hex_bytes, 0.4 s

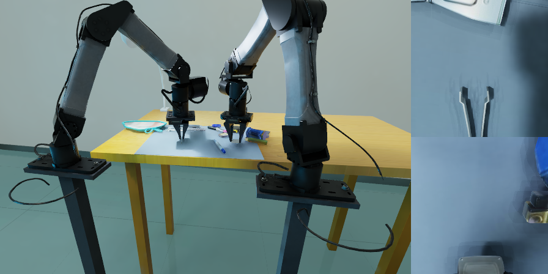R 108 281 720, 0 100 -3, 94 -1 -35, 30. L -90 293 779, -2 99 14, 100 1 7, 9. Camera 307, 0 36 93, 100 0 0

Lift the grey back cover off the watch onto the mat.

8037F68077EE8017F5B6E800800800800800800E8B
